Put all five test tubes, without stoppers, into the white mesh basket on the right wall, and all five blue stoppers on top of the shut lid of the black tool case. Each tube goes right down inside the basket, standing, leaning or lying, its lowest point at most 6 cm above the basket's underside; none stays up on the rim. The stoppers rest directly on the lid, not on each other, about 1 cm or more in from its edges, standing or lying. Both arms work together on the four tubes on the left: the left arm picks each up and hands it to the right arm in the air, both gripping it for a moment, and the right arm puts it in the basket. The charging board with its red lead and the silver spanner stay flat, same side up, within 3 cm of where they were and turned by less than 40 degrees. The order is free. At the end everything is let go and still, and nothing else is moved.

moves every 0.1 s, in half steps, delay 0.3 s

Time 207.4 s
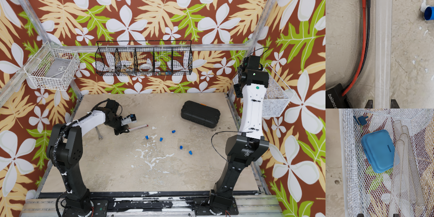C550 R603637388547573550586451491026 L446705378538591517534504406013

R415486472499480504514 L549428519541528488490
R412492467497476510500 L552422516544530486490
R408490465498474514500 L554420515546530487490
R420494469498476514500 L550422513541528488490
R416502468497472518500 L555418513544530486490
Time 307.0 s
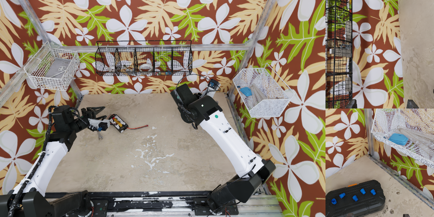C550 R553625365565533569572502431043 L427653372554531578497594465044

R514490490505504491500
R514490490503504490500
R514490490503504490500
R516486490505506491500
R516486490505506491500
R516486490505504491500
R514486490503504490500
R516488488503504490500
R516488488503506490500
R516488488503506490500
R516488488503504490500
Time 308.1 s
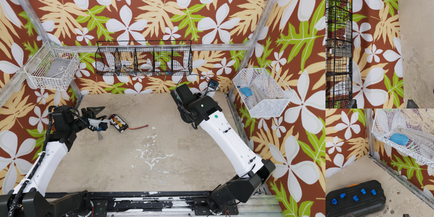C550 R552625365565533569572502431043 L427653372554531578497594465044

R516488488503504490500
R516488488503506490500
R516488488503506490500
R516488488503504490500
R516488488503504490500
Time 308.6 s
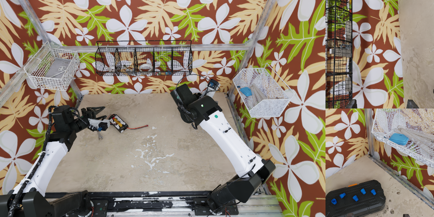C550 R552626365565533569573502431043 L427653372554531578497594465044

done
